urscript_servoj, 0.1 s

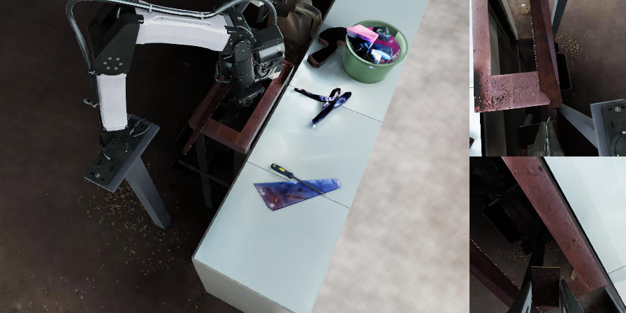R joints 45 104 80 -60 -1 -11, 250 -52 96, 6 10 -99, 84 -55 0, 27. L joints -6 78 59 -77 35 92, 182 195 145, -16 -55 -82, -99 13 10, 0. Camera 479 -577 876, -20 41 -89, 89 45 1
servoj([0.7886, 1.8148, 1.4001, -1.0462, -0.0165, -0.2002]) # right
rq_move(179) # right
servoj([-0.1062, 1.3698, 1.0242, -1.3523, 0.6034, 1.6068]) # left
rq_move(255) # left

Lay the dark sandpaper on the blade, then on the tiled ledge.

servoj([0.7309, 1.8851, 1.5587, -1.0334, 0.0361, 0.1037]) # right
rq_move(208) # right
servoj([0.0026, 1.4351, 1.1930, -1.4828, 0.5975, 1.7989]) # left
